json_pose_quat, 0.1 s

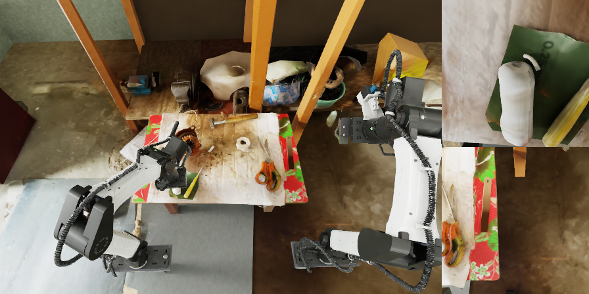R 277 -355 322, 50 0 -87, -2 -100 -1, 94. L 242 199 69, 14 1 -99, 7 -100 0, 54. Camera -114 24 916, 51 0 -86, -2 -100 -2
{"right": {"position": [0.277, -0.355, 0.322], "rotation": [0.001, -0.966, 0.011, -0.258], "gripper": 0.094}, "left": {"position": [0.242, 0.199, 0.069], "rotation": [0.003, -0.997, -0.034, -0.070], "gripper": 0.054}}

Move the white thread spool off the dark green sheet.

{"left": {"position": [0.242, 0.201, 0.068], "rotation": [0.005, -0.997, -0.034, -0.068]}}
